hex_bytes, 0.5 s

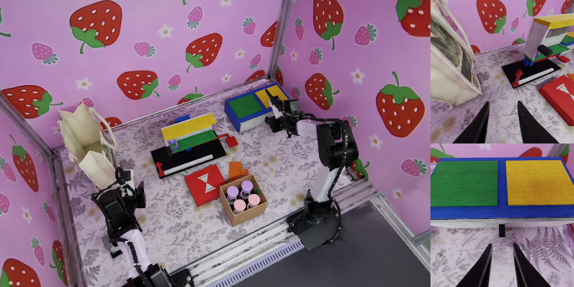R 256 1023 808, -30 70 65, 91 0 42, 32. L -293 934 447, 0 42 91, 100 0 0, 45. Camera 1096, 0 83 56, 100 1 0

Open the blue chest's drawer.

8118269FE7F3810804A8D80080080080080080082E
